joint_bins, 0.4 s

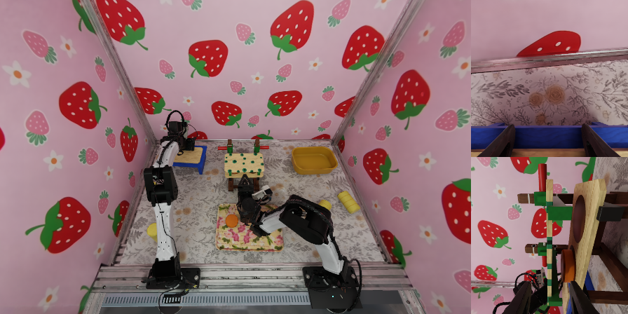R joints 59 123 54 72 57 87, 368 19 149, 100 1 3, 3 0 -100, 42. L joints 4 143 129 -36 5 8, 636 336 101, 65 -5 -76, -9 -100 -1, 71. Camera -116 63 893, 64 0 -77, -1 -100 0

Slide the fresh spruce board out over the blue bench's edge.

128 128 128 128 128 128 113 128 123 115 136 128 127 190
